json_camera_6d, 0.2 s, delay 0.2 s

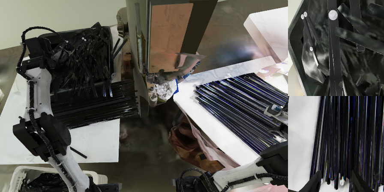R 548 129 675, -20 18 96, 62 -74 27, 50. L -397 -150 765, -15 -22 96, 76 60 25, 20. Camera 798, 0 -46 -89
{"right": {"position": [0.548, 0.129, 0.675], "rotation": [-0.756, -0.653, -0.039, 0.621, -0.736, 0.269], "gripper": 0.050}, "left": {"position": [-0.397, -0.150, 0.765], "rotation": [0.631, -0.772, -0.078, 0.761, 0.597, 0.253], "gripper": 0.020}}

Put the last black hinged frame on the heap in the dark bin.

{"right": {"position": [0.548, 0.129, 0.675], "rotation": [-0.756, -0.653, -0.039, 0.622, -0.735, 0.270], "gripper": 0.050}, "left": {"position": [-0.407, -0.160, 0.775], "rotation": [0.634, -0.769, -0.083, 0.750, 0.585, 0.309], "gripper": 0.000}}
